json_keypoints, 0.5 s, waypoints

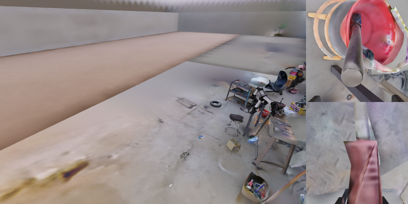R 384 -431 854, 36 12 -93, 12 -99 -8, 37. L -208 498 532, 55 26 -79, 80 10 59, 72. Camera 933 -3725 2513, -70 52 -49, 59 80 0
{"right": {"points": [340.7, -445.2, 965.4, 380.3, -402.9, 856.5, 386.8, -458.8, 851.8]}, "left": {"points": [-273.7, 466.9, 627.0, -171.1, 503.1, 558.6, -245.0, 493.8, 504.6]}}

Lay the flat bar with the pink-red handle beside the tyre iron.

{"right": {"points": [404.1, -525.7, 881.7, 466.7, -487.0, 786.3, 474.4, -505.5, 786.0]}, "left": {"points": [-273.8, 466.9, 627.0, -171.1, 503.1, 558.7, -245.2, 493.8, 504.6]}}
